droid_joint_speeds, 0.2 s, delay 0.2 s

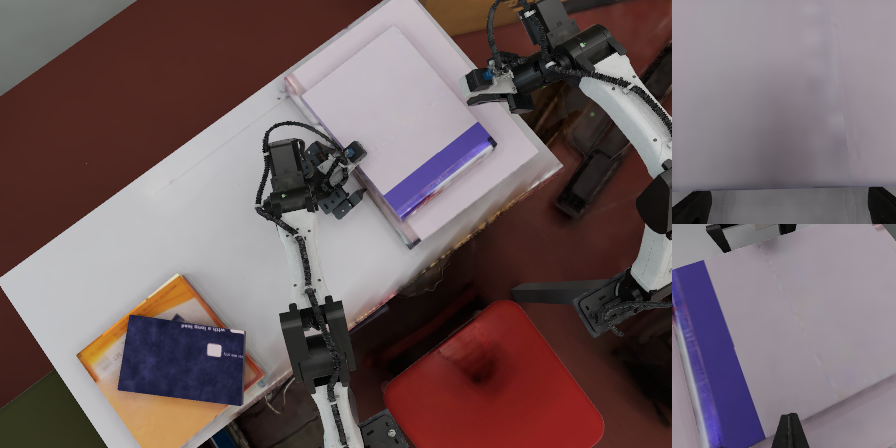R joints 0 120 106 -63 -43 -69, 450 -193 158, 17 68 -71, 97 -26 -2, 0. L joints -17 139 107 -38 39 57, 472 52 24, 7 -68 -73, -99 -13 3, 94. Camera 275 182 1283, 9 -5 -99, -49 -87 0

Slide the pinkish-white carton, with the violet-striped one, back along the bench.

[0.00, 0.00, 0.00, 0.00, 0.00, 0.00, 1.00, 0.04, 0.01, -0.03, -0.05, -0.02, 0.03, 0.00]
